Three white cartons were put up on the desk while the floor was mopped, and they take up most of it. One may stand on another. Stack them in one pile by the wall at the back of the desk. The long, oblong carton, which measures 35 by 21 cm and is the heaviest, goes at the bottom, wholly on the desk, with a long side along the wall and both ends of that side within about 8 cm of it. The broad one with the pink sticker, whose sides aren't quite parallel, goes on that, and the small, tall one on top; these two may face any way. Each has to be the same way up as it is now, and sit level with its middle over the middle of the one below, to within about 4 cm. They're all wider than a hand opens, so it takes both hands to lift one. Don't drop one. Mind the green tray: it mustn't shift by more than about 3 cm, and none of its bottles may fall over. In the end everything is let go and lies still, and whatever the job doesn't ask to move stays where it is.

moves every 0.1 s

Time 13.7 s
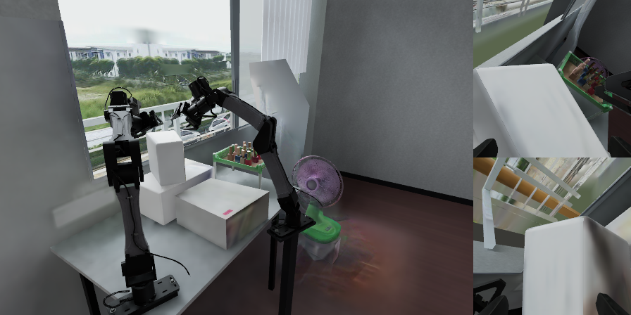C521 R433579545424554536564569533072 L412580529535538586587453486091

R491537496498499496500 L500542499
R491543496 L505542496
R489529496 L509517496504500501500
R484504498503500507500 L513497497507500502500
R480493498503501507500 L514498499503500501500
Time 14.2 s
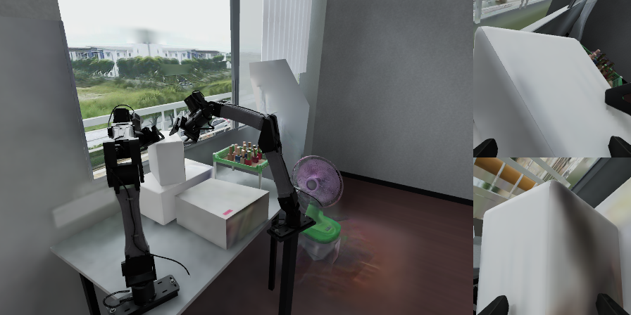C521 R431594542427560532568566533072 L412594531535539585586451486092

R480496498502501505500 L517498500
R483497498501501503500 L516499498500500499500
R484496500500501504500 L514499496500501498500
R481497496499499505500 L518498494500504497500
R478498490498496506500 L525497492500507496500
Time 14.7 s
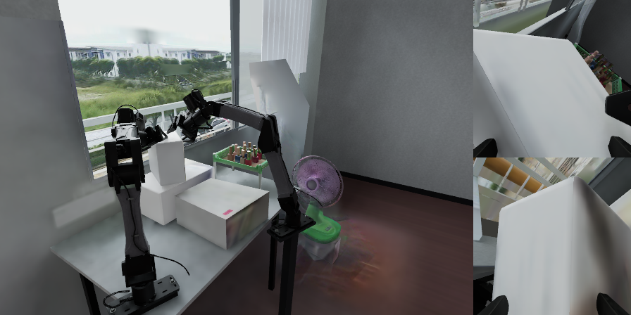C521 R429592541425557533566567534072 L414594533535538586587452485092

R475493492499497507500 L525490493501507497500
R473487494500497508500 L525483494502507497500
R473480494500497508500 L524478495503508497500
R474474493500497509500 L525472496503508497500
R476471491499496509500 L526468496503509497500
R478472490499496508500 L527468495502510497500
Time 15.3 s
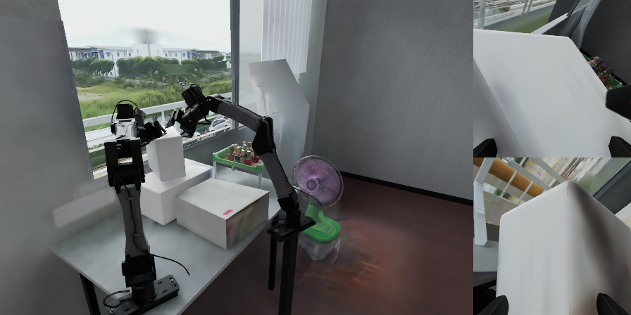C521 R427585542424555535565567535072 L413588533532536587588453487092

R478482488498495507500 L528477494501510496500
R479493487497495506500 L528488493500511496500
R479502486497494505500 L529496493499511495500
R478504487497495504500 L528496493499511496500
R478503487497495505500 L528493494501510496500
